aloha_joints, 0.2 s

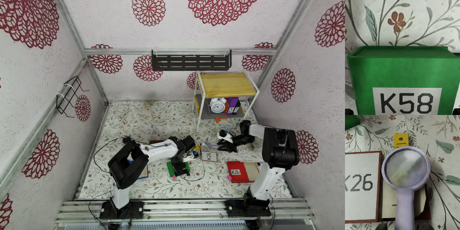R joints -9 110 62 -48 -49 -89, 320 -230 49, 7 74 -67, 98 -18 -10, 37. L joints -52 108 70 -49 2 22, 209 28 35, 2 -7 -100, -96 -28 0, 92. Camera -122 64 880, 64 -1 -77, -2 -100 0
[-0.909, 1.885, 1.222, -0.854, 0.040, 0.376, 0.99, -0.153, 1.922, 1.085, -0.830, -0.854, -1.547, 0.41]

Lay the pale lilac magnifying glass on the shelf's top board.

[-0.911, 1.909, 1.182, -0.770, 0.041, 0.372, 0.99, -0.137, 1.942, 1.039, -0.720, -0.856, -1.491, 0.40]
